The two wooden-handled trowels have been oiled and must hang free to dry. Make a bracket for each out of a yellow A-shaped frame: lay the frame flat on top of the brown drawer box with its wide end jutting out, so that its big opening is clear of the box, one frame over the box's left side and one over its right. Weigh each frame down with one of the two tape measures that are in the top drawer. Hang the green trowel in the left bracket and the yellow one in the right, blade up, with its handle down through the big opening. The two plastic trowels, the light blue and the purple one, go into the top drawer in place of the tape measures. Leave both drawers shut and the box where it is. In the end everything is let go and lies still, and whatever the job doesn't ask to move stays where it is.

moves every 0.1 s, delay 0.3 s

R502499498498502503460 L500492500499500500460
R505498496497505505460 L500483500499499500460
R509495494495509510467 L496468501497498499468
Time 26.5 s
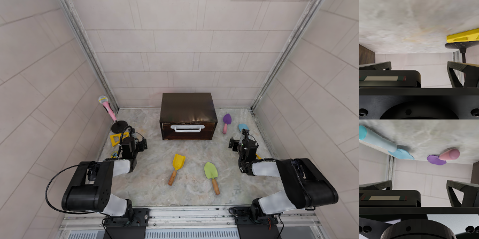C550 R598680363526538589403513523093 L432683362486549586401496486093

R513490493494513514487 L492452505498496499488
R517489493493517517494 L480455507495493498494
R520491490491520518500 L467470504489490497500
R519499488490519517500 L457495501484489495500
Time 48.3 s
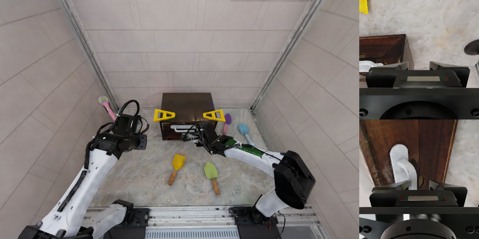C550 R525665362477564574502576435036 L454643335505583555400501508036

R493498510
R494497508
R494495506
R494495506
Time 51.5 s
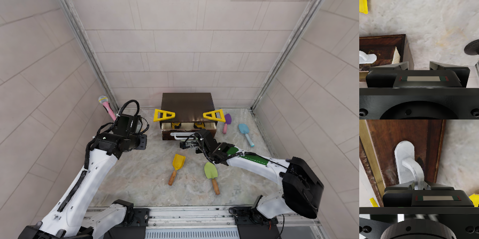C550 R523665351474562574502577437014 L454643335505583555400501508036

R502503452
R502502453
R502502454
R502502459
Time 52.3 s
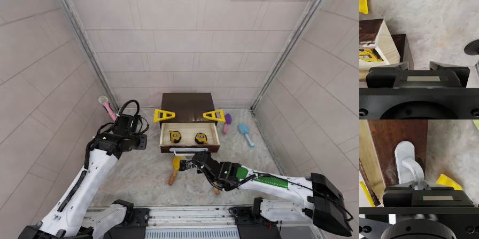C550 R523665327476562575503577437014 L454643335505583555400501508036

R502502482
R502502484
R502502484
R502502483
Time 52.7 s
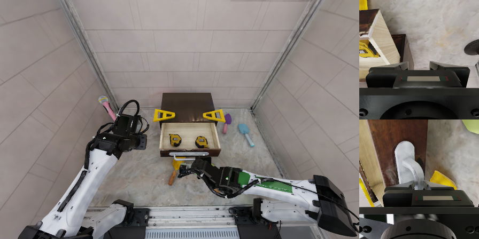C550 R524665321476562575502577437014 L454643335505583555400501508036

R502502482
R502502485
R502502488
R501502491
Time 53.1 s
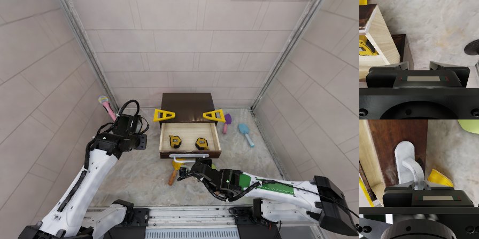C550 R524665319477562575502577437014 L454643335505583555400501508036

R501502491
R501502493
R501502495
R501502498
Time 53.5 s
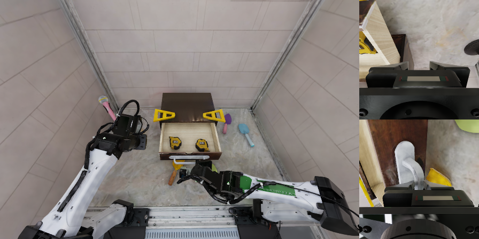C550 R524665317476562575502578437014 L454643335505583555400501508036

R501502499
R501502499
R501502500
R501502500
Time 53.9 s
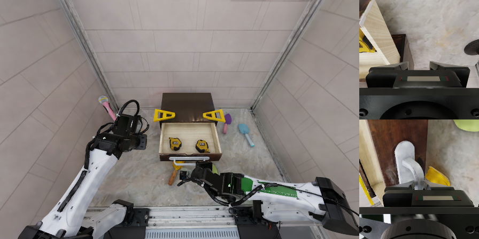C550 R524665316475561575502578437014 L454643335505583555400501508036

R501502500
R501502500
R501502500
R501502500
R501502500
R501502500
hold
R501502499
R500502499
hold
R500502499500500500528
R500502499500500500528
R501500500501500499522
R501491506505501498500
R501491506505501498500
R501491506505501498500
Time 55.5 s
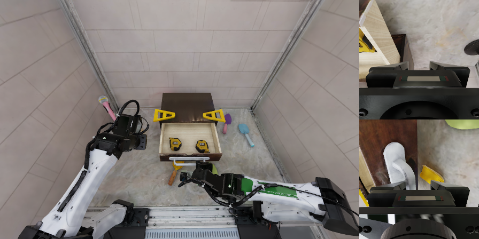C550 R523668314473565571500574433041 L454643335505583555400501508036

R501491506505501498500
R500491505504500498500
R498492504503500499500
R500489497
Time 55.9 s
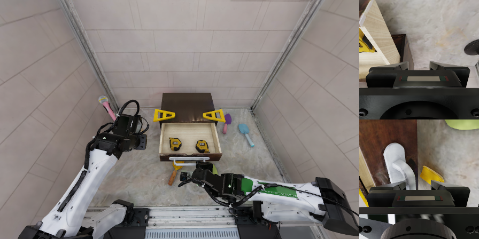C550 R524668314474564572501575434041 L454643335505583555400501508036

R503487489
R506484482
R508479477
R511474481498505504500
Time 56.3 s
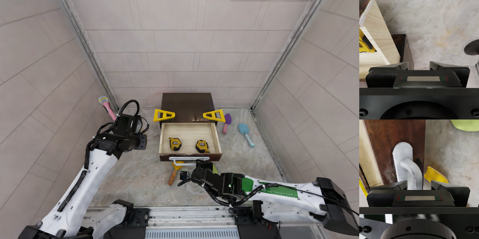C550 R524666315475562574502577436041 L454643335505583555400501508036

R513472486496509506500
R514478500493515509500
R513484510490519511500
R512490517489521512500
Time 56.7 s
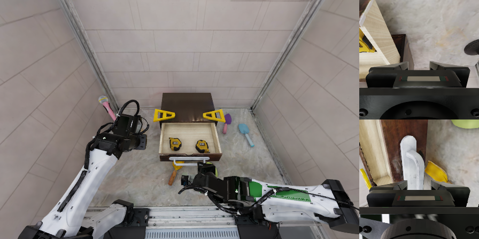C550 R525657308474562574501577436041 L454643335505583555400501508036

R510493521487522513500
R506496519486521514500
R504497518486521515500
R503496517487521516500
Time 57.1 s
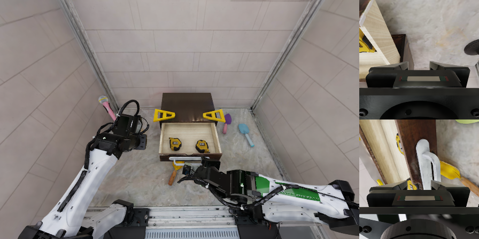C550 R527650313480563575482573434041 L454643335505583555400501508036

R503496516487521516500
R503497517487522516500
R503497517488522516500
R503499518488522516500
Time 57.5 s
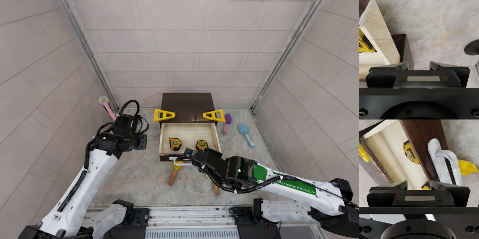C550 R529645321488568572455561435041 L454643335505583555400501508036

R504501518488522516500
R503502519488522516500
R502502519489522516500
R502504520489522517500
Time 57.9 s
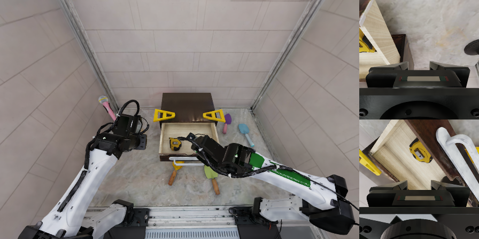C550 R530642328493572569436550442041 L454643335505583555400501508036

R502505520489523517500
R502506521489523517500
R501505521490523516500
R501506521490523516500
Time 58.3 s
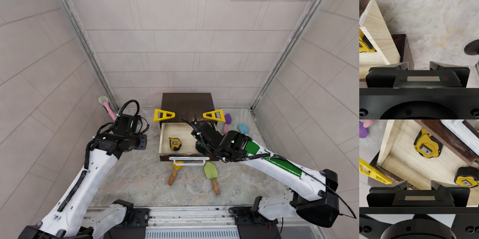C550 R531640336497576565418535456041 L454643335505583555400501508036

R502506521490523516500
R502514520490523516500
R502523519491523516500
R501531512492517512500
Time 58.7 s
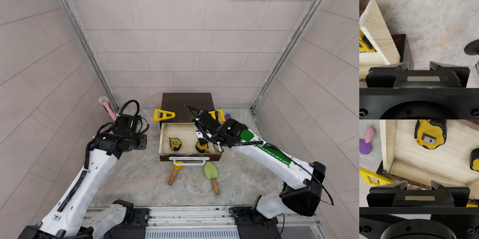C550 R532639345500579561405520475041 L454643335505583555400501508036

R498533506494511509500
R496531503496507506500
R496529501496505505500
R496523503498504505500
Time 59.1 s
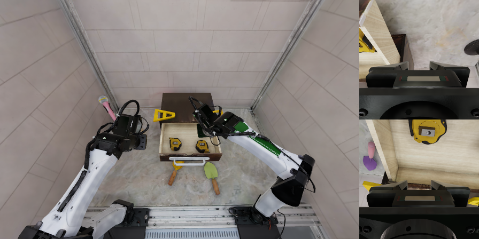C550 R534643351503583556401508493041 L454643335505583555400501508036

R496520503498503504500
R497519502498502504500
R497518501498502503500
R498520500497502503500
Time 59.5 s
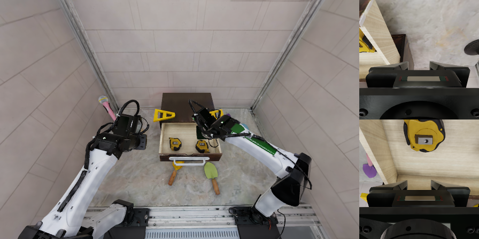C550 R534649351503584555400506497041 L454643335505583555400501508036

R499519500497502503500
R499517500498502503500
R499515500498502502500
R499512500498501502500
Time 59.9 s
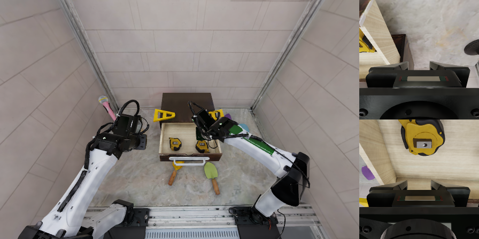C550 R534652352503584555400505498041 L454643335505583555400501508036

R499510500498501503500
R499510499498501502500
R500510499498501502500
R500510499497501502500
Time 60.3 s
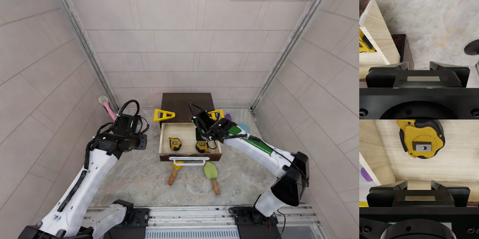C550 R534653352503584555400505498041 L454643335505583555400501508036

R500508499498501502500
R500505500
R499503499
hold
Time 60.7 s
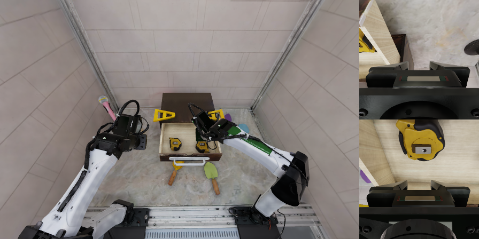C550 R534655352502584554400504498041 L454643335505583555400501508036

hold
hold
hold
R500499500500500500540
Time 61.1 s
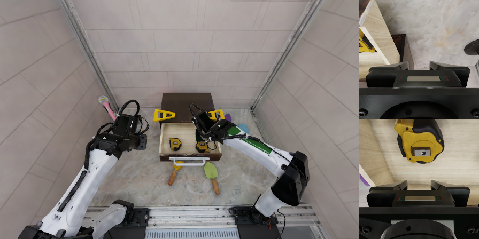C550 R533656352501585553400503499041 L454643335505583555400501508036

R500499500500500500540
R500499500500500500526
R500499500500500500506
hold
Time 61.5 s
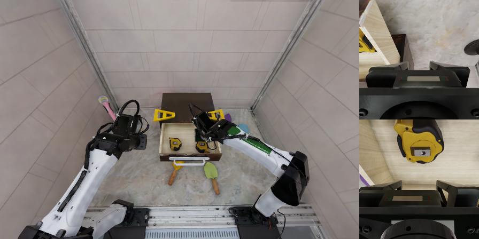C550 R533656352501585553400502499069 L454643335505583555400501508036

hold
hold
hold
R500504497
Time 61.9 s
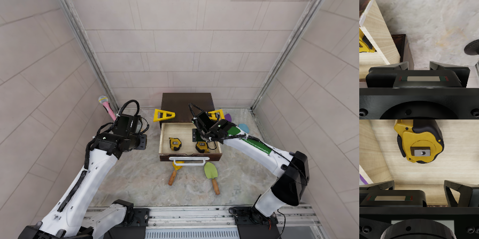C550 R533656352501585553400502499085 L454643335505583555400501508036

R500509493
R500515490
R500518489
R498513490
R496508492503499502500
R496502495504499502500
R496501497504500502500
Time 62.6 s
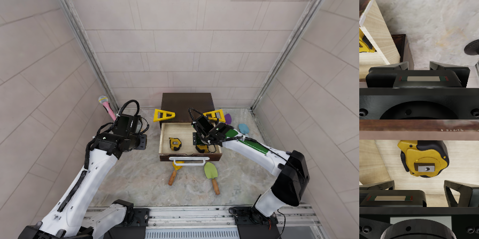C550 R535663349504587550400505500085 L454643335505583555400501508036

R496501496504500502500
R497503496503500501500
R499502496503500501500
R499501497503500501500
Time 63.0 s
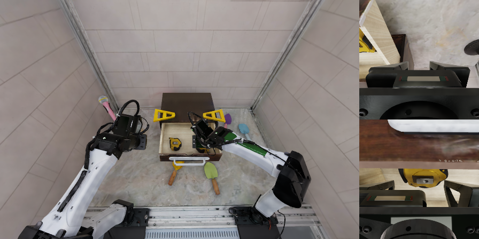C550 R534667347503586550400504499085 L454643335505583555400501508036

R499502496503499500500
R499502496503499500500
R498499496504499500500
R499497497504500501500
